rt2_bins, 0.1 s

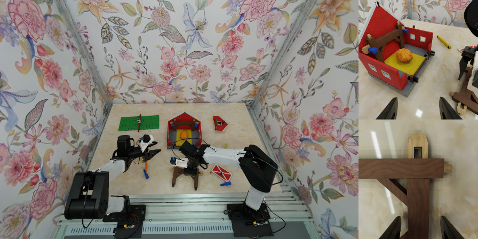R 209 -8 22, 5 26 -96, 99 -16 1, 47. L 297 159 134, 43 -86 -28, -89 -45 1, 48. Camera -130 47 872, 65 -2 -76, -1 -100 1

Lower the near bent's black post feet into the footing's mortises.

0 128 128 127 128 128 128 121 128 128 128 128 128 128 119
